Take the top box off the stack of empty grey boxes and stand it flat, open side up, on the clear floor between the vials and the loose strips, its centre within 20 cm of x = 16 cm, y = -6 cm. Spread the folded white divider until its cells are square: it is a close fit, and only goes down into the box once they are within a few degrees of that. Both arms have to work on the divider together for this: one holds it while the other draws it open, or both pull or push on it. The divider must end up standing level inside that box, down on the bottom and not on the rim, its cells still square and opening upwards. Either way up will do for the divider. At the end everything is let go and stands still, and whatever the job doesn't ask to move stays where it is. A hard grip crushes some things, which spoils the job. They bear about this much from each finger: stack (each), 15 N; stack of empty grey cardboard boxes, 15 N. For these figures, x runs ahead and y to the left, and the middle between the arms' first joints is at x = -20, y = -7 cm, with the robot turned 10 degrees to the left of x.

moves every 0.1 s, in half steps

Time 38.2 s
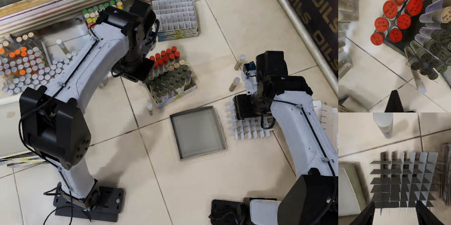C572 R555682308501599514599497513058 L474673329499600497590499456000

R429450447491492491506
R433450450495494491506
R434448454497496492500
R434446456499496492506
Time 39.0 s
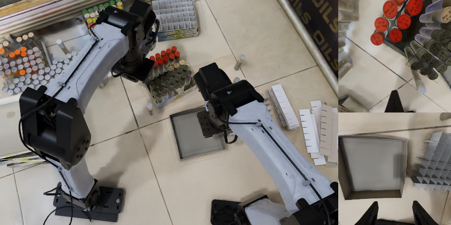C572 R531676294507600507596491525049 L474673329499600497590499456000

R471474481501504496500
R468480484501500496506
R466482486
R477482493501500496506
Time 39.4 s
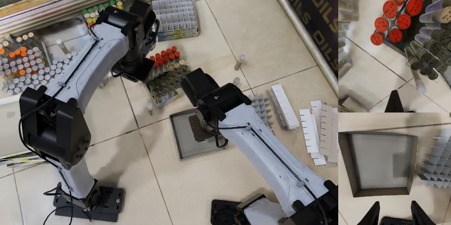C572 R526676292509599506596490526045 L474673329499600497590499456000

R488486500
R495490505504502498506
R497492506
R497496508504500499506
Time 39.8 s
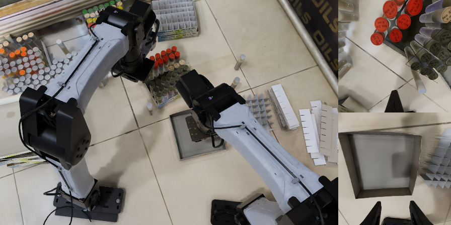C572 R525677292509599506596489525041 L474673329499600497590499456000

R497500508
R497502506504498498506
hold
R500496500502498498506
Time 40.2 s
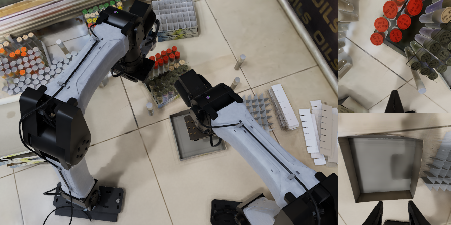C572 R524678293509599506596489525036 L474673329499600497590499456000

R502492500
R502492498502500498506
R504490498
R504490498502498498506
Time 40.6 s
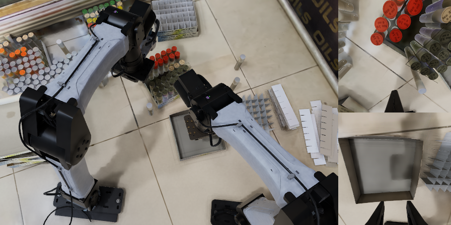C572 R524678293509599507596489524032 L474673329499600497590499456000

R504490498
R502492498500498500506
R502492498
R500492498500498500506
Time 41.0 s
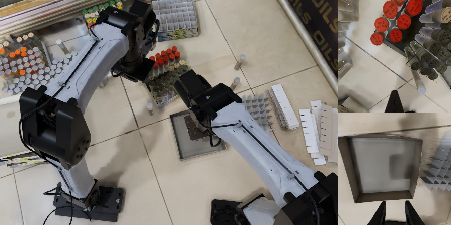C572 R524678293510599506596488525028 L474673329499600497590499456000

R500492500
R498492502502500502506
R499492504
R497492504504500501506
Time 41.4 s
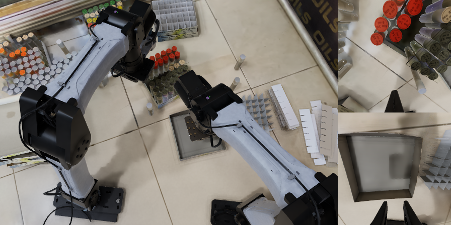C572 R524678292511599506596488525024 L474673329499600497590499456000

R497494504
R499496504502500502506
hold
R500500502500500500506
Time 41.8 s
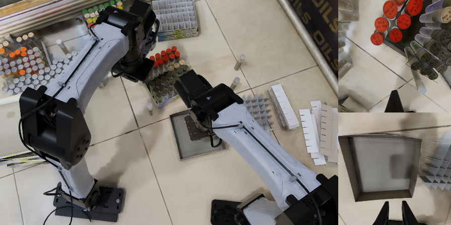C572 R524677293510599507596488525019 L474673329499600497590499456000

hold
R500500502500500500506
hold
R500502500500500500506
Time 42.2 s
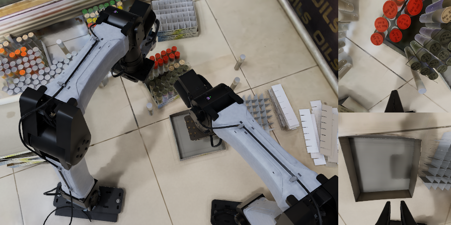C572 R524677293510599507596488525015 L474673329499600497590499456000

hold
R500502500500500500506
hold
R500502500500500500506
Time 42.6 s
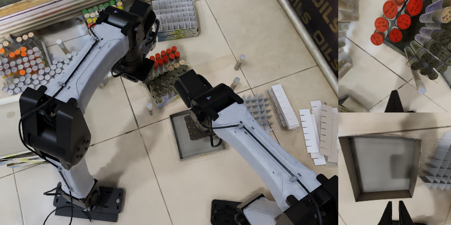C572 R524677293510599507596488525011 L474673329499600497590499456000

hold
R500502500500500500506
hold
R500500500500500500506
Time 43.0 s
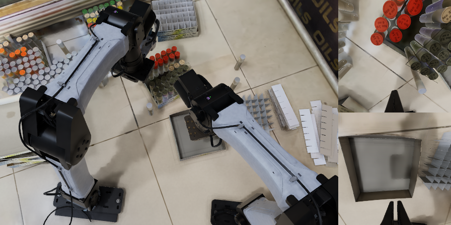C572 R524677293510599507596488525006 L474673329499600497590499456000

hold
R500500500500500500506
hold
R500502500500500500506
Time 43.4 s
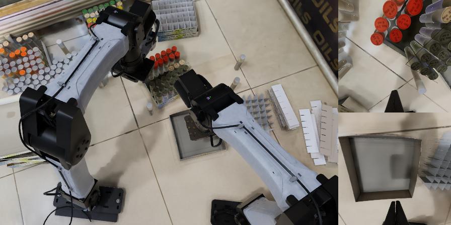C572 R524677293510599507596488525002 L474673329499600497590499456000

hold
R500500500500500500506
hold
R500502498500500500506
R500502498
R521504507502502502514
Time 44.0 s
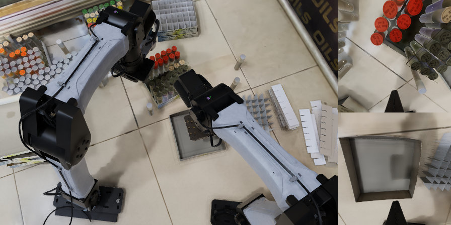C572 R524677293510599508596489525002 L474673329499600497590499456000

R542508515507504505511
R567512522511508507525
R578514526515508510518
R566512528515504510510
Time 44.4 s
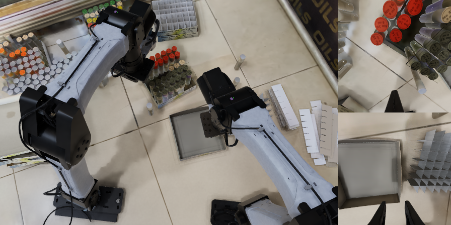C572 R536679296508599512598490518028 L474673329499600497590499456000

R562514530516500512521
R561514537516500514521
R561516535516500514511
R561514537516500514520
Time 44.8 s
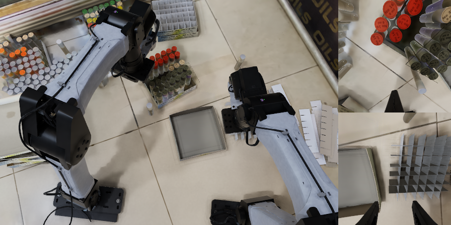C572 R548681300505598518599492512053 L474673329499600497590499456000

R557514537518496514520
R553512536518496514511
R534510528514494512500
R521512526514494512510
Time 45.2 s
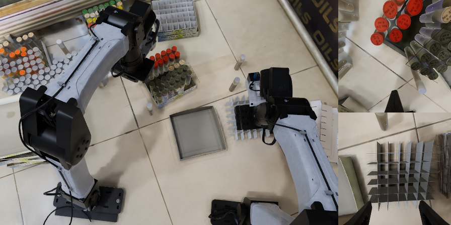C572 R558683303502597524600496509070 L474673329499600497590499456000

R513518525511494511510
R515524520507496511506
R512524519505496509500
R508522517505496509500
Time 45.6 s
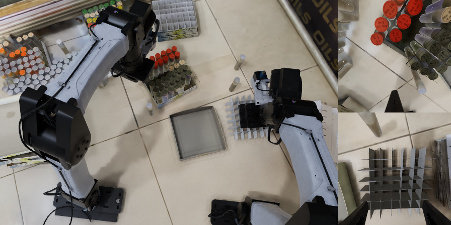C572 R562684306500596528600498509077 L474673329499600497590499456000

R500524512503496508500
R495526509501498508500
R493530509501498506500
R493532507501498506500
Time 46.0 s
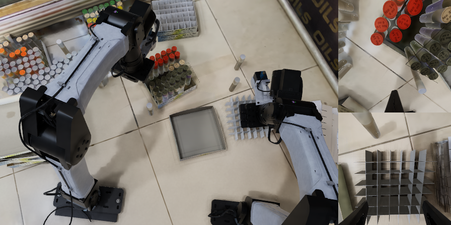C572 R563687307499596529600498510077 L474673329499600497590499456000

R493528507501498506500
R493520507501498506500
R493514505501498506500
R492512503499498506500
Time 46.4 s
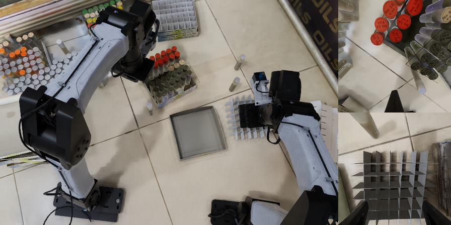C572 R563688307499595530599498510078 L474673329499600497590499456000

R492512501499500506500
R492512501499500506500
R494512501
R496508501
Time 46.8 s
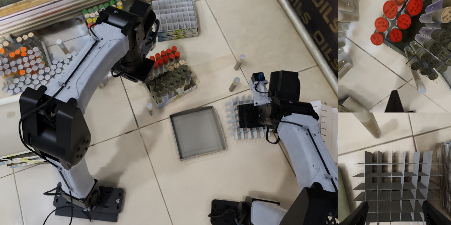C572 R562689307497596529599500511078 L474673329499600497590499456000

R498504500
hold
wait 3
R500508502
R501514504
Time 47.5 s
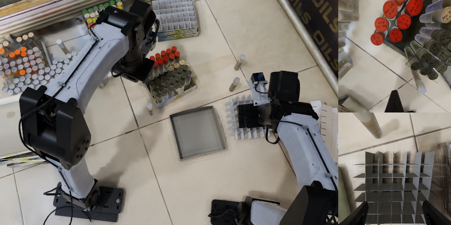C572 R562690308496596529599501511078 L474673329499600497590499456000

R501514504
R501514504
R501514506
R501514508
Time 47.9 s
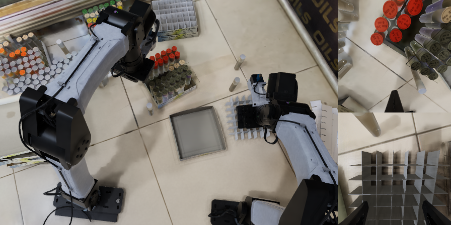C572 R562693308496596529599501510078 L474673329499600497590499456000

R501514506
R501514504
R500510502
R500506502
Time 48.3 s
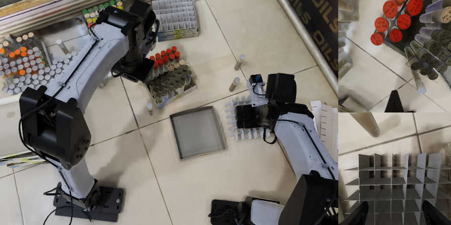C572 R562694308496595530599501510078 L474673329499600497590499456000

R502506500
R502506500
R502506500
R502506500
R502506500
R502506498
R502504498
R502504498
R502504498
R502504498
R502504498
R500504498498500500495
R500504498498500500495
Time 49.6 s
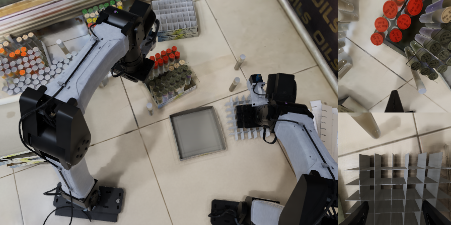C572 R561694309495595530599502510075 L474673329499600497590499456000

R500504498498500500492
R502504498498502498492
R501504496498500498492
R501504494496500499492
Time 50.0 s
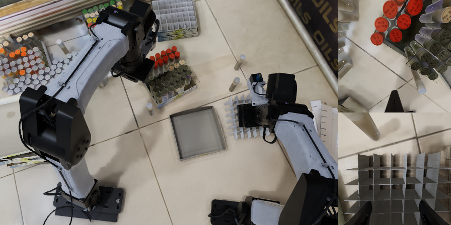C572 R562694309495595531599502510067 L474673329499600497590499456000

R501504494496500499492
R501504492496500499492
R501504490496500499492
R501504490496500499495
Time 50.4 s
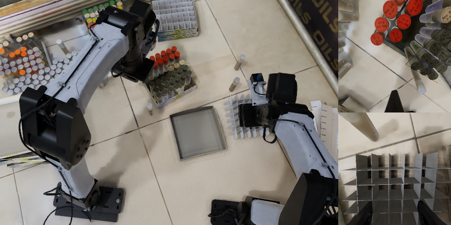C572 R562694310495595531600502509064 L474673329499600497590499456000

R499504490496500499495
R499504490496498499506
R501504492
R501504490
R501504490
R499504490
R499504490
R499504492
R501504492
R501504490
R501504490
R499504490
R499504490
R501504490
R501498492
R499490492
R499484494
R499478494
R499470496
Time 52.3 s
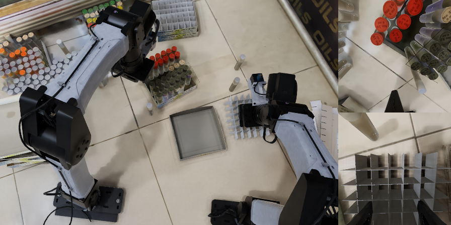C572 R562694309496595531600502509063 L474673329499600497590499456000

R500464498
R500466502
R499468504
R499470508
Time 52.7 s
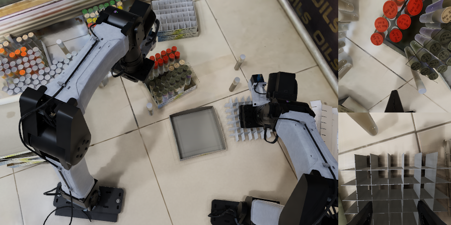C572 R562694308496596527600502509063 L474673329499600497590499456000

R499470510
R499470510
R499470510
R499472510506498499500
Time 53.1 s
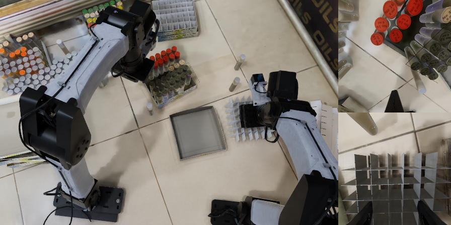C572 R562693308496596527600501509063 L474673329499600497590499456000

R499478510506498499500
R499484508
R499492506
R498498502
